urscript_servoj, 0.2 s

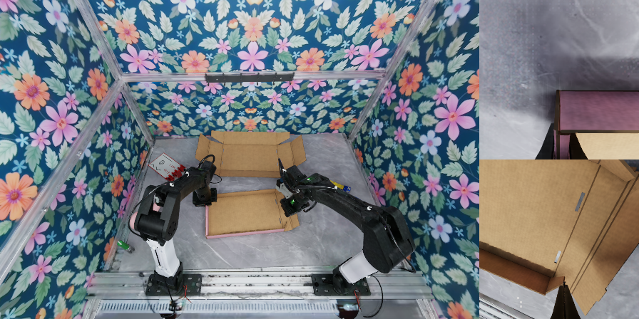R joints 29 90 65 -55 -9 5, 255 -134 83, 4 19 -98, 44 -89 -16, 0. L joints -16 106 69 -51 1 -22, 317 213 20, 1 -1 -100, 9 -100 1, 11. Camera -107 50 910, 61 1 -79, 0 -100 -2
servoj([0.5024, 1.5761, 1.1288, -0.9586, -0.1509, 0.0899]) # right
rq_move(255) # right
servoj([-0.2879, 1.8538, 1.2019, -0.8834, 0.0149, -0.3826]) # left
rq_move(227) # left

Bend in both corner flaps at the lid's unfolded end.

servoj([0.4389, 1.7524, 1.2941, -1.0079, -0.1621, 0.0957]) # right
servoj([-0.2885, 1.8709, 1.1720, -0.8416, 0.0110, -0.3729]) # left
rq_move(255) # left
